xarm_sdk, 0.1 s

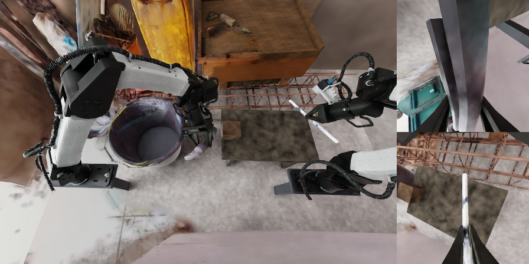R 247 -420 338, 33 33 -89, 33 -92 -22, 12. L 122 -7 329, -64 -31 -70, -9 -88 47, 46. Camera -88 -2 872, 43 3 -90, 3 -100 -1
right.set_servo_cartesian([246.9, -420.1, 338.3, -166.3, -24.0, 14.1])
right.set_gripper_position(111)
left.set_servo_cartesian([121.6, -7.4, 329.0, 146.3, 32.2, -25.2])
left.set_gripper_position(419)

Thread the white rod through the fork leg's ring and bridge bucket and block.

right.set_servo_cartesian([260.4, -390.7, 374.6, -167.1, -28.0, 19.7])
right.set_gripper_position(0)
left.set_servo_cartesian([118.4, -2.7, 350.7, 143.7, 41.6, -20.7])
left.set_gripper_position(271)
